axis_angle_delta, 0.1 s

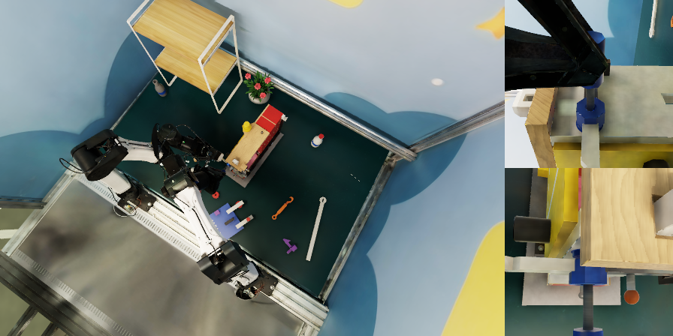R 255 1 166, 59 -24 -77, -5 -96 26, 13. L 307 52 157, 20 -98 0, -1 0 -100, 10. Camera 183 -180 1007, 18 11 -98, 53 -84 1

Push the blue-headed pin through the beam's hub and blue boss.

right position: 0.0 0.0 0.0; gripper: 0.0
left position: 0.0 0.0 0.3; rotation: -0.30 -0.92 -0.24 0.3; gripper: 0.0
